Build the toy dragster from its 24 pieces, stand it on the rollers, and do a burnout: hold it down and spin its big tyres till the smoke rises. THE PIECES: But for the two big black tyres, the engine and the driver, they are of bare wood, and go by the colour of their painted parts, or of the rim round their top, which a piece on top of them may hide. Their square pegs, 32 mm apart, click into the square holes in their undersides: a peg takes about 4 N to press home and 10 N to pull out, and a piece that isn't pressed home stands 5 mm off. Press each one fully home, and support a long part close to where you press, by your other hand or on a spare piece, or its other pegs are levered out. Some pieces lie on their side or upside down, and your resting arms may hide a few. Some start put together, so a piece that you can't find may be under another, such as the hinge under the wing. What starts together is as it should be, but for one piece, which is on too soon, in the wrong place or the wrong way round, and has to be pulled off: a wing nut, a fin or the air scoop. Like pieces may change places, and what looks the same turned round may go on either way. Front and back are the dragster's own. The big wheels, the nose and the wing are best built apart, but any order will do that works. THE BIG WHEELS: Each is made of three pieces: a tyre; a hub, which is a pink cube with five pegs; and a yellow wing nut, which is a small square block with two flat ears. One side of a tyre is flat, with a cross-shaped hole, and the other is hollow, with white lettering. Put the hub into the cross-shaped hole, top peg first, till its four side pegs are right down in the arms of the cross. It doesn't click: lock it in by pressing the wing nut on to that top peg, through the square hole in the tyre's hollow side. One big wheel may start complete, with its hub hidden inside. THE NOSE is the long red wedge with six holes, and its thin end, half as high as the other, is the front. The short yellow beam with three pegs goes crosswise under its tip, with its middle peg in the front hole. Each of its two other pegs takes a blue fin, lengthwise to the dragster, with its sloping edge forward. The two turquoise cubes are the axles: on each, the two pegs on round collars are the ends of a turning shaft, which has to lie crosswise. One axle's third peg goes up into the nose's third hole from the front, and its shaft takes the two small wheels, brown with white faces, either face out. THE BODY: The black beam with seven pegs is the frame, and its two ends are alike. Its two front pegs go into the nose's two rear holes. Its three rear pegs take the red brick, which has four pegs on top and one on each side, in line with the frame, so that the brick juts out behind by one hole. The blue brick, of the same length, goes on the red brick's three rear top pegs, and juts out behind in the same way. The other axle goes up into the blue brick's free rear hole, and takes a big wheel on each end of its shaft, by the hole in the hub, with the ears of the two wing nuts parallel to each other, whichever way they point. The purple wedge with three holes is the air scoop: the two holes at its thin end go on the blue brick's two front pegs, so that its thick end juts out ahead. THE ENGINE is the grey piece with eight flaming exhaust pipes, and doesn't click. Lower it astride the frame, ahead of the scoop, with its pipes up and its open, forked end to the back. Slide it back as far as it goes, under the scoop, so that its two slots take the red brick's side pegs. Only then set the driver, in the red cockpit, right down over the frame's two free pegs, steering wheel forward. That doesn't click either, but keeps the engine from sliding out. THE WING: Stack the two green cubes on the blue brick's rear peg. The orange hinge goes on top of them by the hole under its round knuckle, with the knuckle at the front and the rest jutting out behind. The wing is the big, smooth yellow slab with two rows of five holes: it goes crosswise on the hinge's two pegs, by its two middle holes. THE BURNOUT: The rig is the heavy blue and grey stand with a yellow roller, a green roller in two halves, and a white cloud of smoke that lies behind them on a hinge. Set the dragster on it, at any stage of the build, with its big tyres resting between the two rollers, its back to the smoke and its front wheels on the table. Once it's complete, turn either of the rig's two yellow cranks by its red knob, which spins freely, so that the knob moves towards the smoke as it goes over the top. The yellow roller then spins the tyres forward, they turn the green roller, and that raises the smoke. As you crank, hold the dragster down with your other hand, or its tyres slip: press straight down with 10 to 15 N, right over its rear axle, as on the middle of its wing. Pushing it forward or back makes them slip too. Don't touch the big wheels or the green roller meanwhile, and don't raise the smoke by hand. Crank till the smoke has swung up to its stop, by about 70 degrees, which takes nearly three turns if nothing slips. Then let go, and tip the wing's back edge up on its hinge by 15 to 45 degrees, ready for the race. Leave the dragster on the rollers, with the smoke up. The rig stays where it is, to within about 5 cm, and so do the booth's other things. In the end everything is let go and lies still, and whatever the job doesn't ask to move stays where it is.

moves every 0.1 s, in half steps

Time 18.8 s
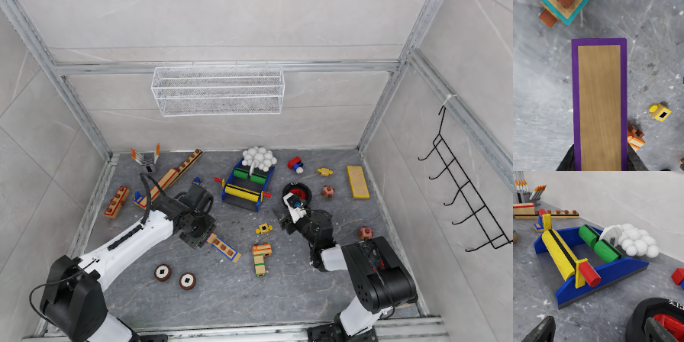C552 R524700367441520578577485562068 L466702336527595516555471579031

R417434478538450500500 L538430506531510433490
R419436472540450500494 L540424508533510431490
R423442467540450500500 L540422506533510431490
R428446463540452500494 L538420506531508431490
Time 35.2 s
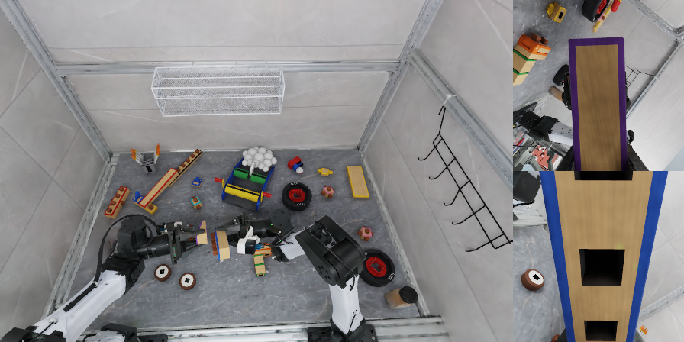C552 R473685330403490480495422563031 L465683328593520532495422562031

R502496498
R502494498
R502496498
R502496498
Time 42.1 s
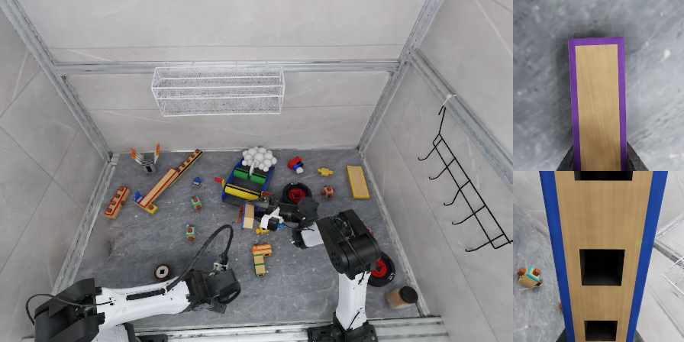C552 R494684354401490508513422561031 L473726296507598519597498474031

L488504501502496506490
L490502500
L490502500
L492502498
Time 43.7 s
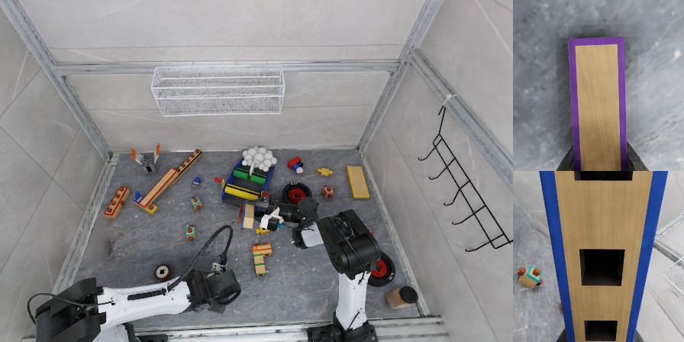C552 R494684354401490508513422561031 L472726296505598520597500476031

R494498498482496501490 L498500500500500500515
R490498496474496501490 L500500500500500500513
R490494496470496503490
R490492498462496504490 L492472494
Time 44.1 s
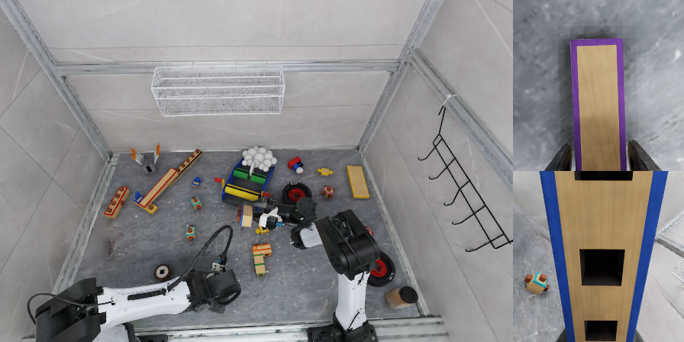C552 R492685353401490507511429570031 L472726296504598520597501476044

R490488500456496504490 L487442485498500502500
R494488502464498504490 L491442488
R496484504462498504490 L496424490
R496480504458498506490 L491420488
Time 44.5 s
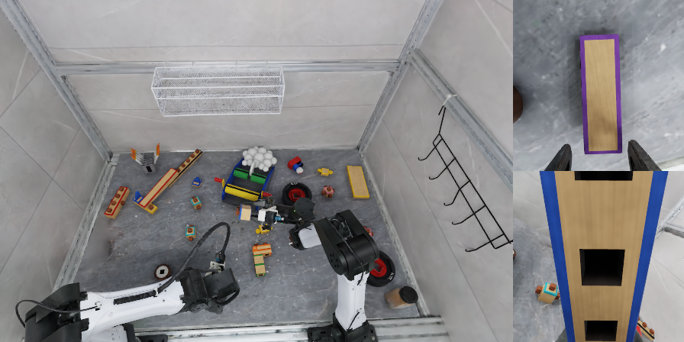C552 R491685353401491507511444582031 L471718295504598520597501476044

R494478504456498506490 L488408489498502500500
R494476504456498506490 L490398496496502496500
R496474504464498506490 L488414497496504498500
R496472504468498507490 L486418493492506498500
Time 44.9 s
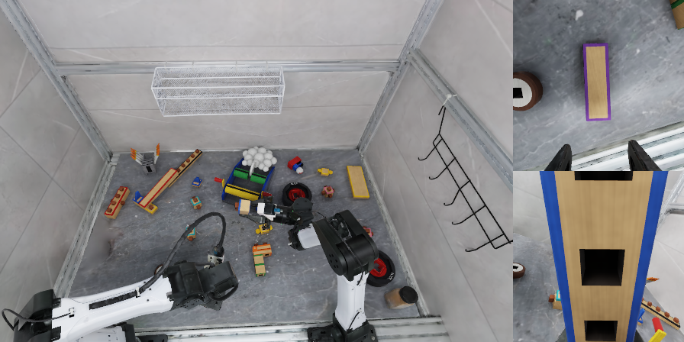C552 R490686353401491508511463592031 L472704295506598521597499475044

R496468504470498507490 L486416489490508498500
R494468504470498507490 L490406490488508493500
R494466504468498507490 L494398490490508492500
R494466504468498509490 L492400492488508493500
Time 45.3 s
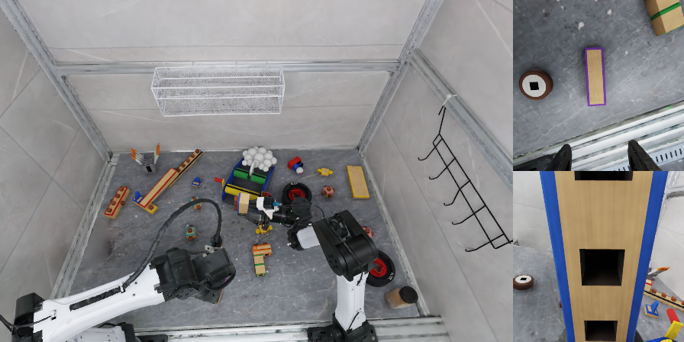C552 R489687353401492510511481598031 L472690296509598519597496474044

R496464504470500509490 L492412492488506497500
R496462504472500509490 L490416494490506498500
R496462504472498509490 L490422496490506498500
R496460502472498509490 L490418498490504496500
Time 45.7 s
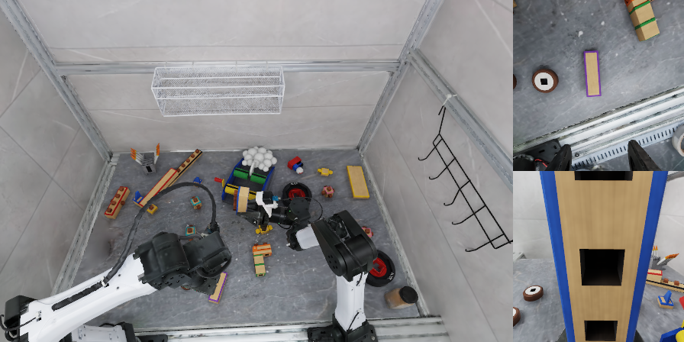C552 R488687354401492511511500599031 L472675297512598517596493474044

R498458502484498507490 L490442496492504496500
R496458502478498509490 L498458508495504488500
R494458502472498509490 L503470518495504480500
R492456502463498510490 L514460535499504470500
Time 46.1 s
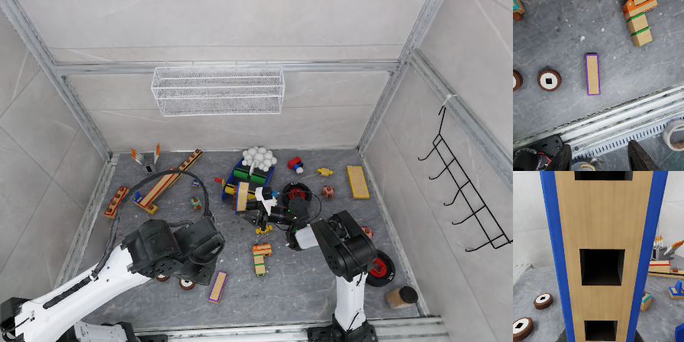C552 R487687354401493512511517598031 L470669301515598516597489477044

R492456502459498512490 L526448541504506460500
R494454504459498512490 L530442555506506450505
R494454504459498512490 L529438567507506444505
R496454504471498511490 L526444553508508450500
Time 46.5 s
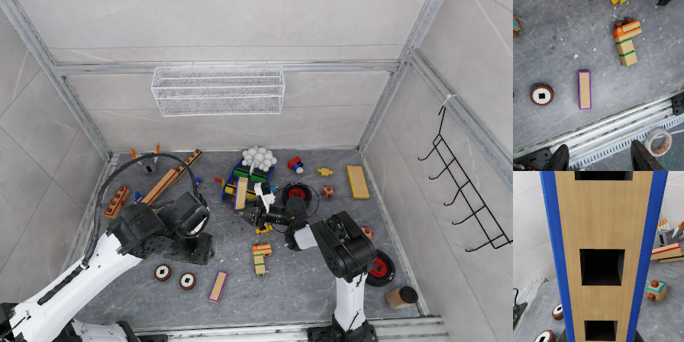C552 R486688355401494514510541591031 L470666311528594517595474483048

R496452502471498511490 L533442558508510448500
R494452502471498513490 L537444564508510446500
R496450500477498511490 L536448556508510452500
R494450502475498513490 L535444566510508450500
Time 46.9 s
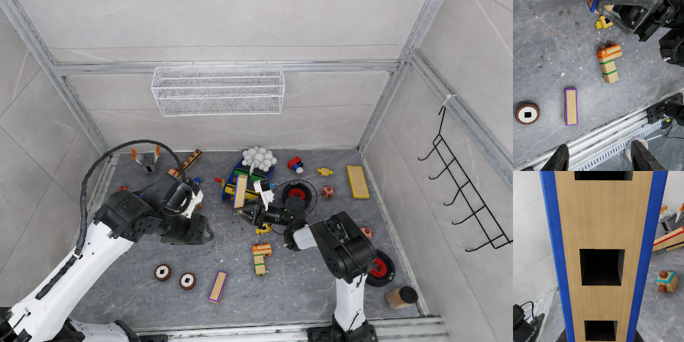C552 R485688355401494515509558581031 L470662319544588517590458486048

R494450502473498513490 L537440572511510444500
R496450502481498511490 L535442562510510450500
R496450502477498511490 L531436567512508449505
R494448502473498513490 L535430572513508445505
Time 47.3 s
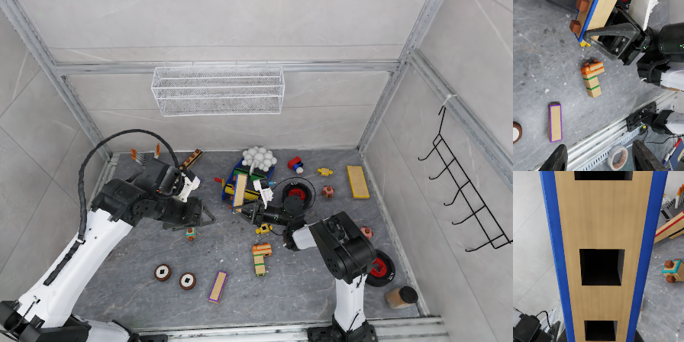C552 R484688355401495516508572569031 L471659329558580518581443490052

R494446500481498513490 L531434557514510451500
R494446500477498513490 L528438555512506454500
R494446500473498515490 L528438543512508456500
R494446502467498515490 L526434547510504454500
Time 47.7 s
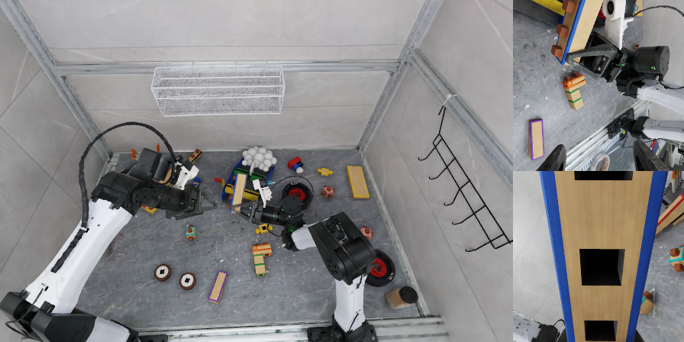C552 R483688356402496518506584554031 L471656337569570519572431493053

R492444502463498516490 L522434553508500454500
R492444502463498516490 L521428567510500448500
R492442504463498516490 L520422579513502443500
R496442502477498515490 L519426563514504451500
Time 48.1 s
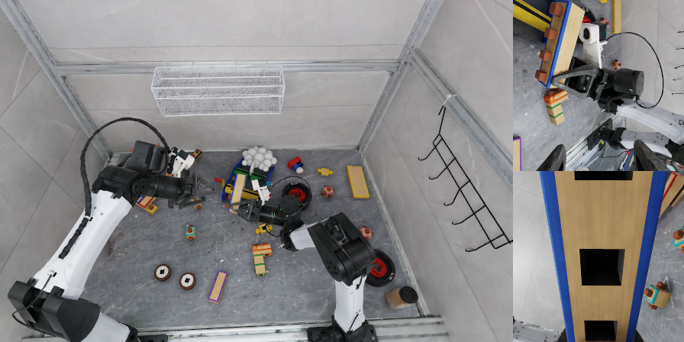C552 R482688356402497519503595531031 L471654347579558522559419500053

R496442502479500515490 L519430565512506449500
R496442500477500515490 L519428567513506445500
R494442500479498515490 L514424581513504439500
R494442500481498515490 L510426589513504439500
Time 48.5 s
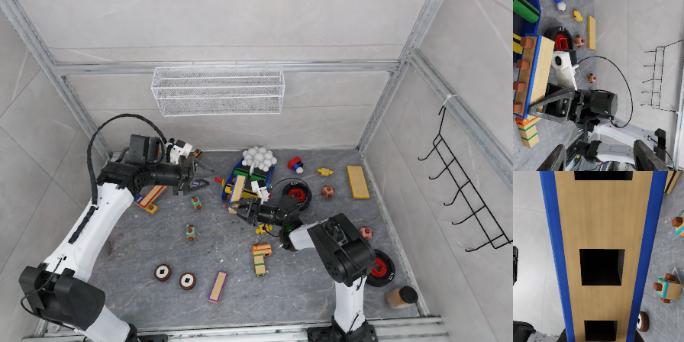C552 R481688357402498521500599512031 L472650359588540526541409504053

R498442500493498514490 L511434559514508453500
R498440500497498512490 L512444553516508453500
R498440500499498512490 L510454552518508453500
R498440498501498512490 L506490544518508459500
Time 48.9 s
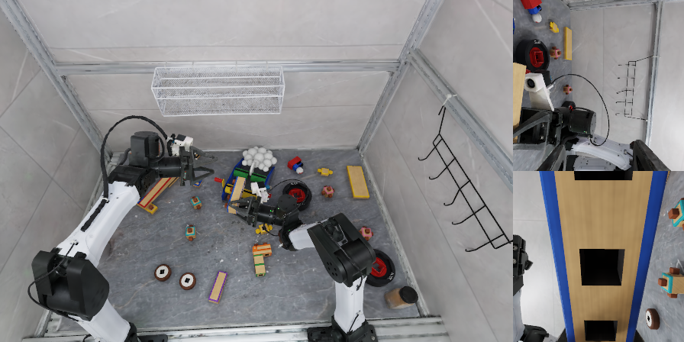C552 R481689357402499522499600501031 L473650370593523529522403507053

R498438498505498512490 L502514534519508469500
R498438498509498512490 L503530516521510477500
R498438498512498511490 L504502506525510481500
R498438498514498511490 L502504502529510485500
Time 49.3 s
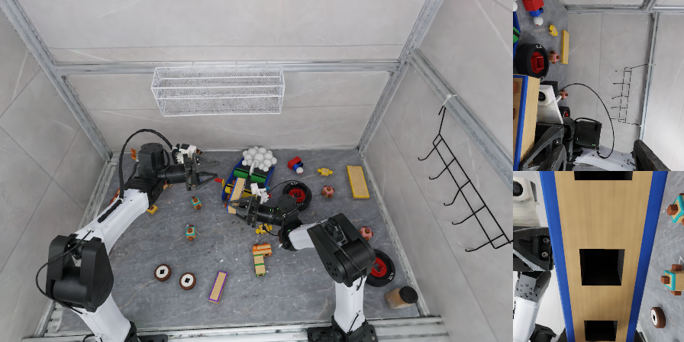C552 R481689357402499522498600496031 L473661374594516530514401510053

R498438496514498511490 L500514502529510485500
R498438496514498511490 L498536502527510487500
R498438496516498511490 L498524500523510489500
R502442500518498509490 L498526500522508491500
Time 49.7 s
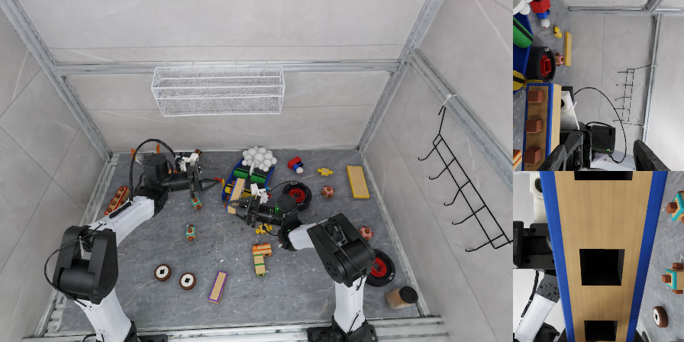C552 R480689357402499522497600493031 L473672375595513530510401510053

R504446502520500507490 L500522500526508491500
R504450504522500507490 L500524498526508491500
R506454506522502505490 L502536502522506491500
R508456508524502505490 L502528504522504491500
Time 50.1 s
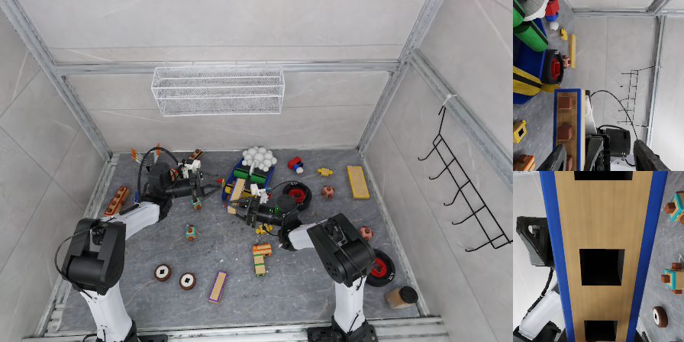C552 R480689357403499523498600493031 L473682376595511531508401509053

R508458508524502505490 L504516506524502493500
R506458506524500505490 L516496507526502493500
R506458504522500505490 L524480509526502495500
R504458504522500505490 L526472509524502495500
